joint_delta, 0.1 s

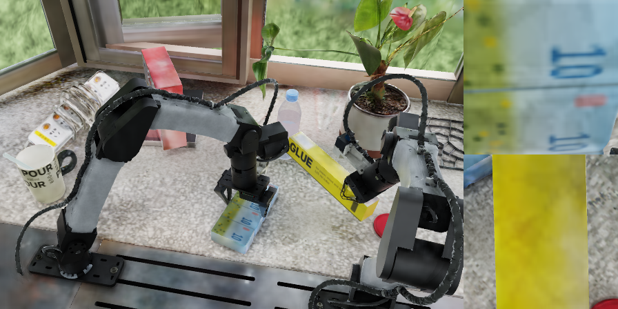R joints -6 63 47 -56 -23 -47, 228 -269 123, 32 36 -88, 71 -70 -2, 34. L joints -57 119 91 -59 5 -40, 206 -37 44, -5 -9 -100, -29 -95 10, 93. Camera -448 -105 833, 72 12 -68, 18 -98 2

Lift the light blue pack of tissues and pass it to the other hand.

R500500500500500500487 L483527539459464483500
